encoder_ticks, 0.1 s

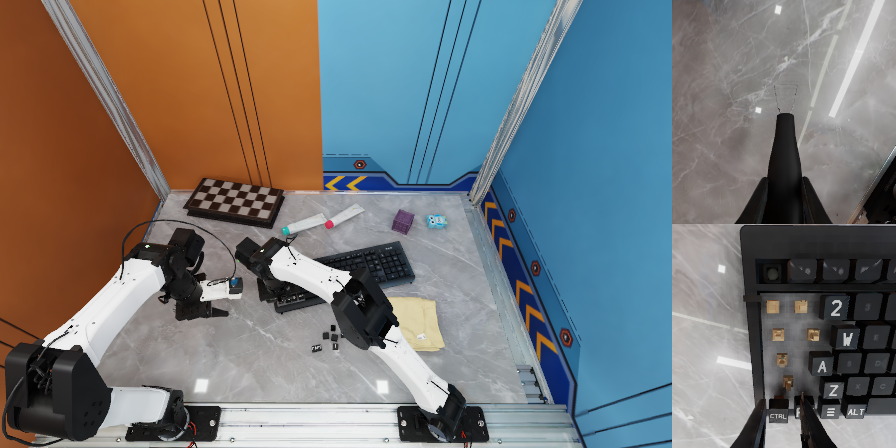R joints 54 140 126 -69 6 39, 307 93 40, 15 2 -99, 25 -97 2, 25. L joints -8 76 62 -70 6 67, 224 256 127, 3 -10 -99, -97 -24 0, 23. Camera -124 -59 885, 64 0 -77, 0 -100 0
2665,3645,3486,1265,2119,2489,25,1957,2918,2753,1251,2113,2813,23

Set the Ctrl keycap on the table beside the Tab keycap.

2668,3634,3493,1250,2121,2494,25,1957,2918,2753,1251,2113,2813,0
